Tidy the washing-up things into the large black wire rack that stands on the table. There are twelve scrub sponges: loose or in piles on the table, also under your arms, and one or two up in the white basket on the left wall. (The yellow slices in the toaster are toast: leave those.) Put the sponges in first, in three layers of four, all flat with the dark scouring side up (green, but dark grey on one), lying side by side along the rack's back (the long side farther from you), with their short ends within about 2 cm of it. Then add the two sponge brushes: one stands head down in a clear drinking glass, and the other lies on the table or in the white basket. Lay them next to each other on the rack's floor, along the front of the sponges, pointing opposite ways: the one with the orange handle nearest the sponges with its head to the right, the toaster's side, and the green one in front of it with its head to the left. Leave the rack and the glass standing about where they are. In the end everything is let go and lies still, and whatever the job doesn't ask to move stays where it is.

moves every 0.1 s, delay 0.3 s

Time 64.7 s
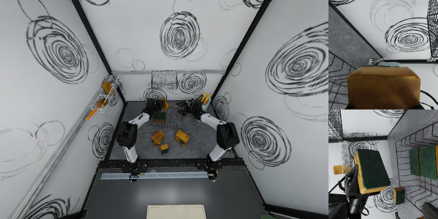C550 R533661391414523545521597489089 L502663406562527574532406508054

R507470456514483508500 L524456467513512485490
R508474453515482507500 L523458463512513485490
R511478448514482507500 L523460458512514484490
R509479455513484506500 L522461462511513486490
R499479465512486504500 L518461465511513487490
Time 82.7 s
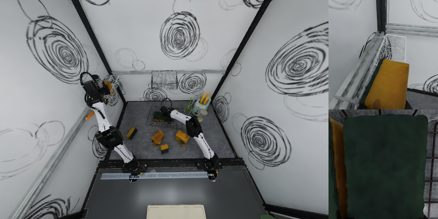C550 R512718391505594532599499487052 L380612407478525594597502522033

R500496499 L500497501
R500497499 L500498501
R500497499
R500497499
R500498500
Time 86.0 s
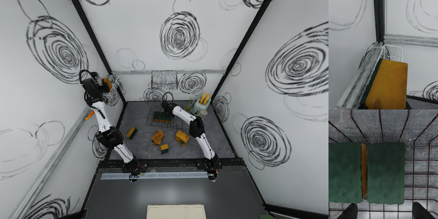C550 R514694395499592540599508485065 L382601406477515596597503522032

R511463516510502507500 L531468495511508509490
R505476513507501505500 L528471494510508509490
R505476512507501505500 L531472492510508512490
R509472514508502506500 L532475491509507514490
R513464515510502507500 L537480493508508516490
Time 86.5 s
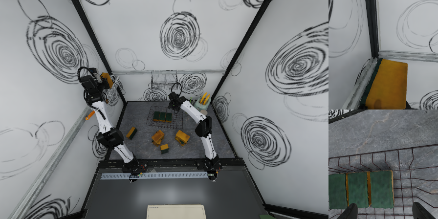C550 R523675402494585552596520480065 L387595407482507598598504518032

R510467513510502506500 L531478493508507514490
R509463513511502507500 L529482493507506515490
R508463512511501507500 L529487493506506516490
R511460514512502507500 L534492493505507517490
R509468513510501506500 L529488493506506515490
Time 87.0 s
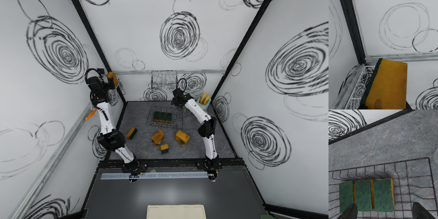C550 R529664405491581559594527478065 L397594409490501600599514509032

R510465512511501506500 L528489492506505515490
R510464510511501505500 L527491492506505516490
R513459509512501506500 L532497492505506517490
R510466509510501505500 L526492492505505515490
R511464507511501505505 L524493492505504515490
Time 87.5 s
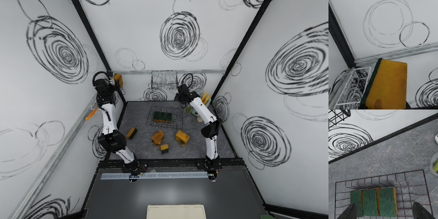C550 R535651408488573567591535478065 L407599411498501600597526502032

R512462506511501505505 L524494491505504515490
R514460505512501505500 L529500491505505516490
R511467506511501505500 L524495491505504514490
R511465504511501505500 L523496491505504514490
R512464503512500505500 L522496491505504515490
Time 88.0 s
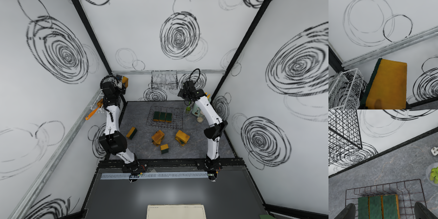C550 R542638408487566574589541480069 L418606412505503600592539494032

R514462503512501504500 L526501490505505516490
R511468504510500503500 L522496491505504513490
R511467502511500503505 L521498491505504513490
R512467500511500503505 L521498490506504514490
R515463498511500504500 L525503489506505515490
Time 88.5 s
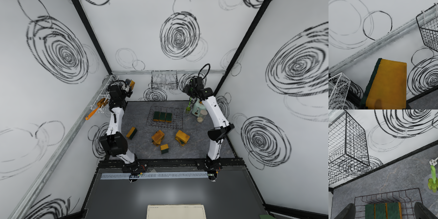C550 R550622407486555583586549482069 L430615412514507599584552485031

R511470500510500503500 L520497490506504513490
R510470499510500503506 L520496490506505513490
R511469497510499502506 L520497490507505513490
R514464494512499502500 L525503488506506514490
R511469497511499502500 L520499489506505512490
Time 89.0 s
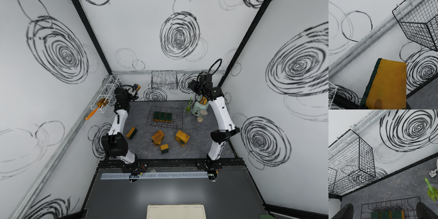C550 R557610403486545588584553486077 L439623411520510598576562478031

R509467493511498502505 L520498489506505512490
R509467491511498501505 L520497489507505513490
R511466490511498500500 L524501487507506514490
R508472493510498500500 L519497489507505511490
R503474487509494499508 L520500488507506512490
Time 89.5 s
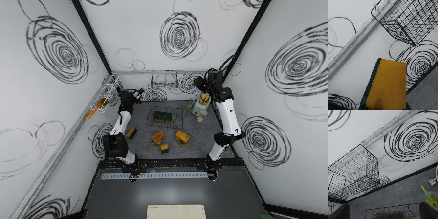C550 R564598398485536592582556491084 L447631409525513596565571473031

R498479482507490496508 L523502487507507514490
R496484483505489496500 L525503487507507514490
R485504491499486494500 L529505485508508514490
R474522499493484493500 L528506485508509515490
R471530505491485493500 L523503486508508513490
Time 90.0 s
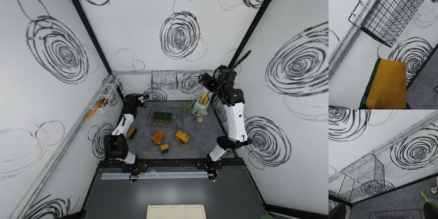C550 R568588390483527595583556500091 L457638407532517593554578468031

R468539509488485493500 L523501486509508513490
R464545513487485493500 L524501485510508513490
R463548515486485493500 L524502484510509513490
R462553516484486493500 L525501484510509513490
R462555515484486493500 L524500484510509512490
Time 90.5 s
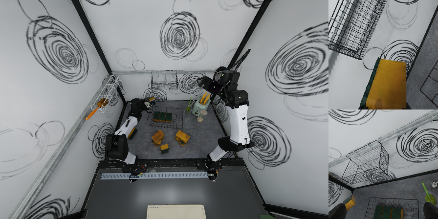C550 R562591384470534589586550510091 L469649402540521589536586463031

R462555513484486493500 L524500484510509512490
R463554510484486493500 L524500484511510511490
R463555508484487493500 L523500484511510511490
R463557507484487493500 L524500484511510511490
R463556505484487493500 L525500483511511510490
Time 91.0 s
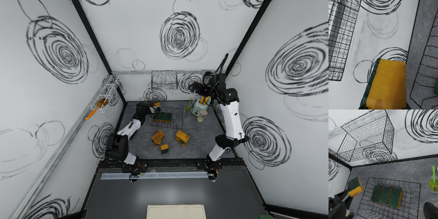C550 R552604385461549578588546515091 L480656397548524584520591463031

R464558503483487493500 L526500483511511510490
R464559503483487492500 L525501483511511509490
R473547504487491494500 L517496488510508507490
R474545501487491494500 L517497488510508506490
R473546498487490494500 L519499487510509506490
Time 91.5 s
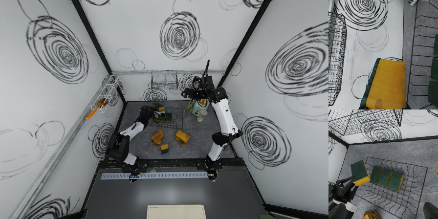C550 R541620383455565562589542520091 L490663391556525579503595468031

R468553496485489492500 L525502484510511507490
R465558495484488491500 L528504482510513508490
R467561493484488490500 L528504483510513507490
R469558491485488489500 L528506483510513507490
R477547496490491488500 L531507482510514507490
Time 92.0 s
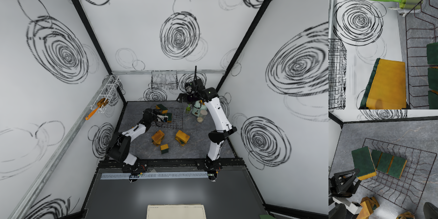C550 R533632381455576547589538524091 L498666385562524575492597476030

R483539502495493487500 L531505481511514506490
R489530507499495488500 L528503483511513505490
R493522507500497490500 L518500488508510503490
R492522511500498493500 L515498491508508502490
R490526513500499495500 L514496491507508501490
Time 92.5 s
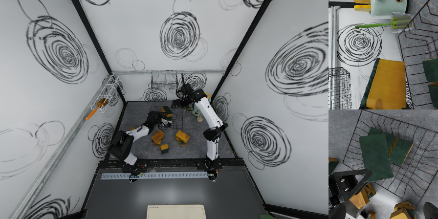C550 R525646377461586533590530531091 L511670377572523565480597488030

R489529515499500495500 L516498490507508501490
R487530515499500496500 L515500490505507501490
R486524515 L512500492505506501490
R486525515 L510499493505506501490
R487526515 L510499494505506501490
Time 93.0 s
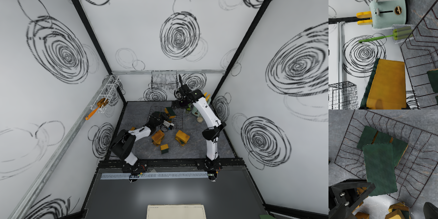C550 R525648378465587534592525532091 L516670374576521561477597496030

R486529515499500497500 L510499493504506501490
R487529514498500497500 L509499493503506501490
R488527512498500497500 L507498495503504501490
R489524511 L504498497503503500490
R489522509 L503498498502503500490
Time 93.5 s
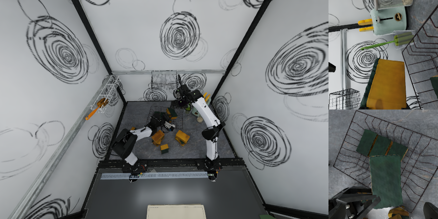C550 R524649381465587536592524532091 L520671372579520558476597500030

R489522509 L502498499502502500490
R489523509498499498500 L502498498
R491520507 L502498499
R495513504 L501499499
R498503502
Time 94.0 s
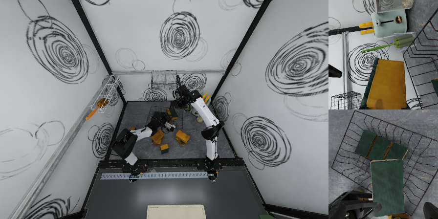C550 R522652382466587535592523532091 L520670372579519558475597502030

hold
hold
hold
hold
hold
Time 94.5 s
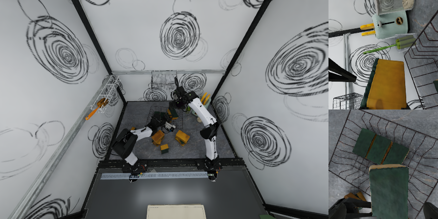C550 R521656383466588534592523532091 L521670371580518557476597503030

hold
R501499499
R501498499
R501498499
R501498499
R501498499
R501498499
R501497499
R501497499
R501498499
R501498499
R501498499
R500497500
R500497500
R500497500
R500498500
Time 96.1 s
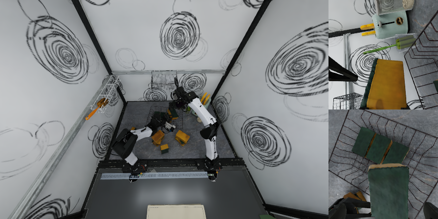C550 R521657383467588534592522532091 L521670371580518557476597503029

R502505502499500505500
R504512504498499509500
R502519507497498511500
R497520514499498513500
R489518517501498511500
R484517514502497509500
R483511513503497507500
R485511512502498505500
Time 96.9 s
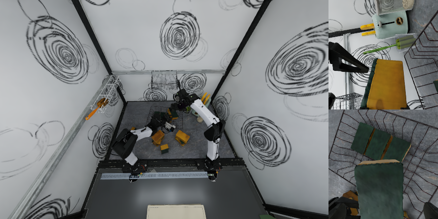C550 R524663383461587529590530530091 L521670371580518557476597503029

R489509509501499503500
R491513508
R492517507
R492519506
R491521506
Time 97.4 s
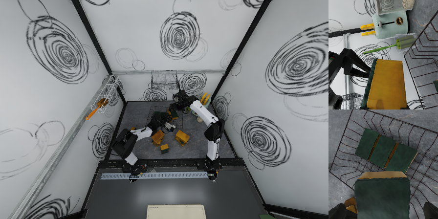C550 R521665386456584532588534533091 L521670371580518557476597503029

R490522506
R491522505497499500500
R492524505496500500500
R492524505496500499500
R492524504496500499460
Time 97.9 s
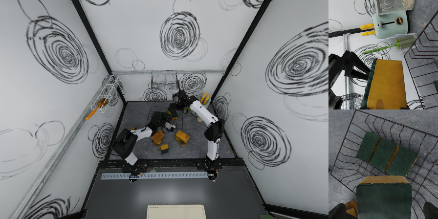C550 R520665387455583533588535534091 L521670371580518557476597503029

R493523504496500499460
R493522504496500500460
R494522504496500499465
R491521503496499500474
R486520499496497501490 L501501498
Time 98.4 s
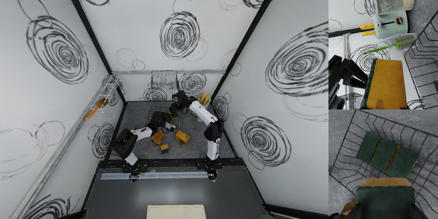C550 R519667388455583534588534533048 L521670371580518557476597503029

R483518496495496502500 L502501498
R483518496495496502500 L502501498
R483518496495496502500 L502500498
R484516496496497503500 L502499498
R486511496497497503500 L504495498501503499490
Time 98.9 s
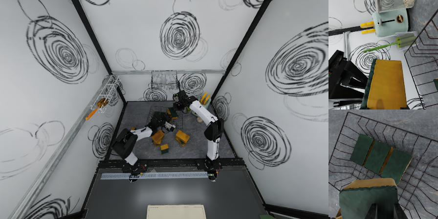C550 R522668390458584535590532531019 L520670372579519558475597502028

R489505496497497503500 L505490498503503498490
R490502496498498503500 L506488498504503497490
R491500495498498503500 L506487498504503497490
R491499495498498503500 L506485498505503497490
R491499495498498503500 L506485498505503497490
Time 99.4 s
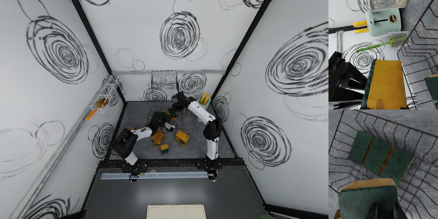C550 R520672390458585533589532531019 L519674372578523558473596498028

R492499495498498503540 L506486498505503497490
R492499495498498503540 L506486498504503497490
R495500496498498501540 L505486498505503497490
R501502498499500499535 L504486500505502497490
R507502502500502498525 L501490502503500498490
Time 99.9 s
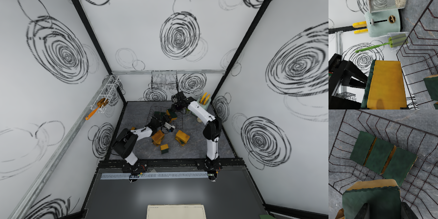C550 R518672390456584532588534532047 L519674372578523557473596498028

R511498505501503498509 L495500505499497501490
R516490505502504496500 L490512507496494503490
R516483501503504494500 L490515506495494504490
R515472497504504493500 L491515505495494504490
R515465495505504492500 L493514503495495504490
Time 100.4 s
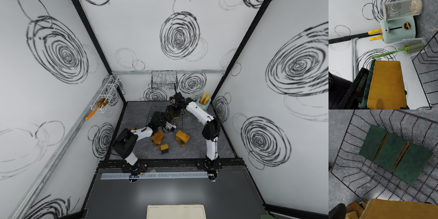C550 R514673386452583527586538535091 L523666370584513553479597508028

R516466493504503491500 L494513502495497503490
R514470491503503491500 L495510500496498502490
R512480491502502491500 L497509499497499502490
R510487492501502492500 L497510499497500502490
R511493494500502492500 L498505500
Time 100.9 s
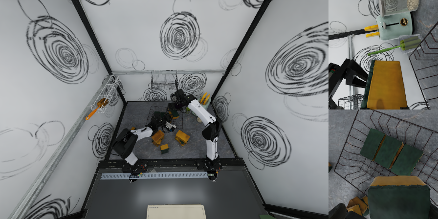C550 R517660385457585531588532534092 L522668371581516556477597506028

R512496498500503492500
R512498500501503493500 L500497501
R511500501501503494500 L501497500
R510501502501502495500 L501497499
R509500503502502496500 L501497500
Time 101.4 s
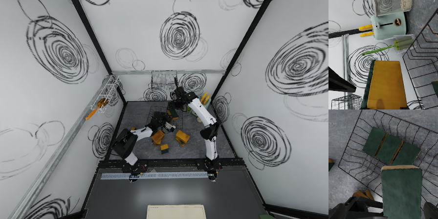C550 R517655382460586530589529535092 L521671371580520556474597502028

R507499505503502497500 L501497500
R507499505503502497500 L501497500
R506499504503502497500 L501497500
R505499503502501498500
R503499502
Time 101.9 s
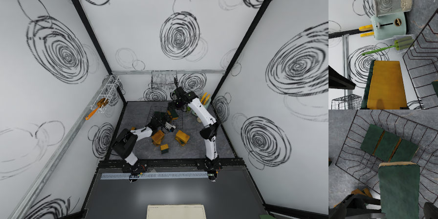C550 R518656381462587530590527534092 L521671371581519556475597503028

R502499501
R501498500
hold
hold
hold
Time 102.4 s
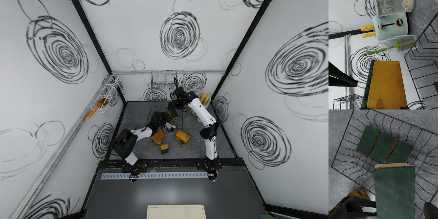C550 R519656382464588532591525533092 L521670371581519556475597503028

R502498500501497500500 L501501500500496499490
R503498501502495499500 L501501501501493497490
R505497502503492499500 L500501501502489495490
R507497502503489498500 L500501500503486493490
R506497502502492499500 L501500501502489494490
R503497500501494500500 L500499503501492496490
R499497498500496501500 L499499505500494497490
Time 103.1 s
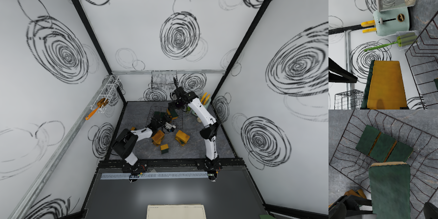C550 R520656382464588532590522539092 L520670371578516561477597504028

R498497497 L500501503500496498490
R498497498 L500503502
R499497498 L500505501
R499497498 L500506500
R499498499 L501504500
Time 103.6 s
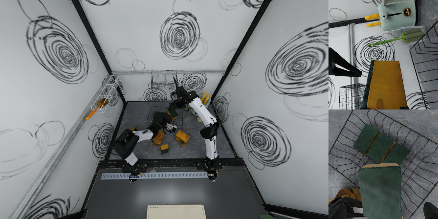C550 R521656383464588532588520544092 L521669371574510566481598506028

L502501499
L502500499
hold
hold
hold
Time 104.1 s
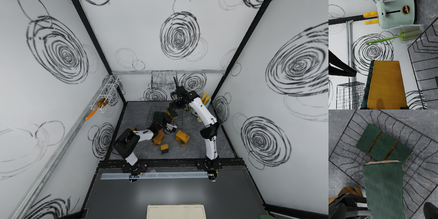C550 R521655382462587531587521545092 L521670371573511567481598504028

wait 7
R497509502501498500500
R494516504501496499500
R491522506502495499500
R488517508504494501500
R486514509505495502500
R486511509505496503500
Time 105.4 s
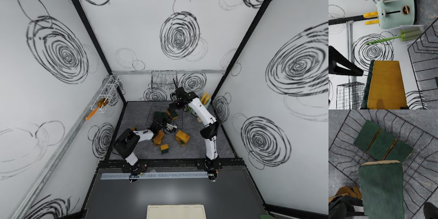C550 R521661383464589528587520545092 L521670371573511567481598504028

R487508508505497503500
R487508507504498502500
R489504504503498502500
R489504503503498502500
R490508502
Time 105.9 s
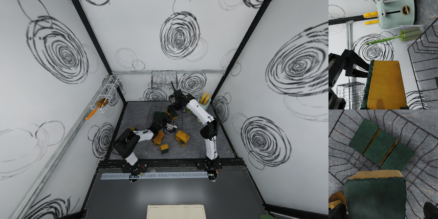C550 R518667386463589529586520547092 L521670371573511567481598504028

R491510501
R490509501
R489509501
R490509500
R491510500
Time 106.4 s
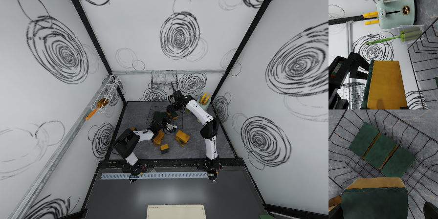C550 R517669388462587531585520548092 L521670371573511567481598504028

R492510500
R493510500499499500460
R493509499499499500460
R493509499500499499460
R497509501500500498464
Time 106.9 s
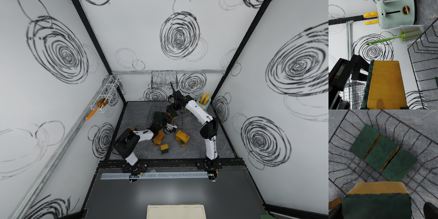C550 R516670388461587531585521549074 L521670371573511567481598504028

R498509502500500498466
R498509502500500499466
R498509502500500499466
R498508502
R499507502 L499498500
